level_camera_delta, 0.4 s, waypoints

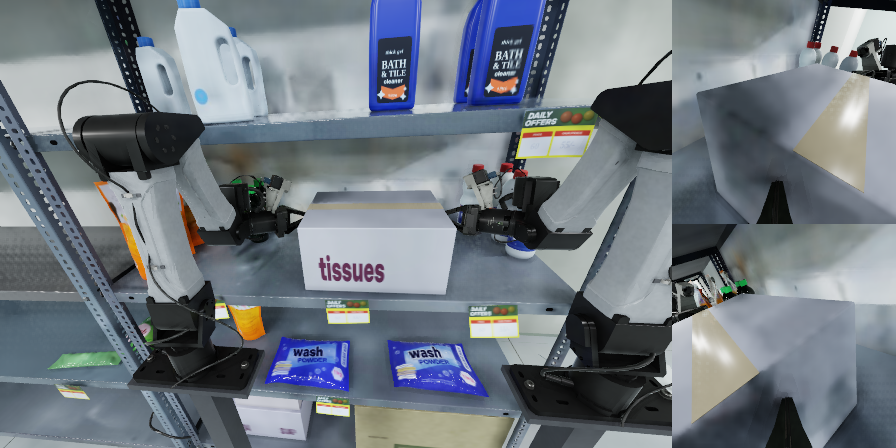R 256 274 582, -75 13 65, 65 30 70, 0. L -94 275 618, 90 11 41, 43 -14 -89, 0. Camera 411, -2 44 90, 100 5 0

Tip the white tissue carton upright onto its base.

R506507499498502498500 L495504503498496501500
